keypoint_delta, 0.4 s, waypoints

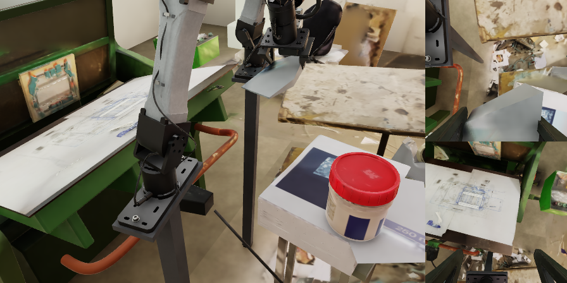R -126 143 1191, -44 88 18, 35 -1 94, 92. L 180 348 832, 22 91 35, 90 -5 -43, 77. Camera 559, -2 58 82, 100 4 0

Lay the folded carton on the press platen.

R500500500 L363524552434513539454503447
